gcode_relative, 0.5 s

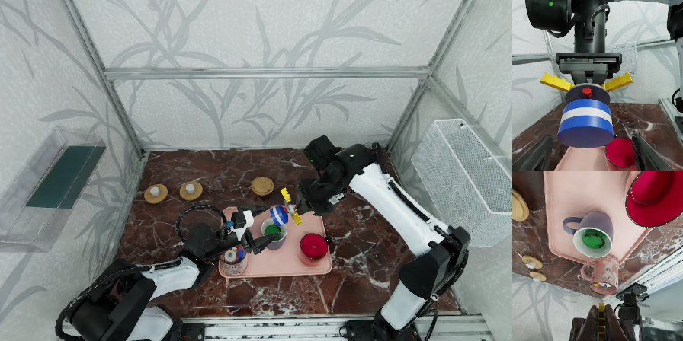R 272 -69 241, -1 42 -91, -93 -34 -15, 5. L 234 16 252, 30 -94 18, -94 -33 -14, 76. Camera -116 57 889, 64 -1 -77, -1 -100 0

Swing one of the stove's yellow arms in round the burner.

T1 G91 G1 X0.0 Y0.0 Z0.0 A0.0 B0.0 C0.0 S0.0
T2 G91 G1 X2.7 Y-11.3 Z2.4 A0.0 B0.0 C0.0 S76.1
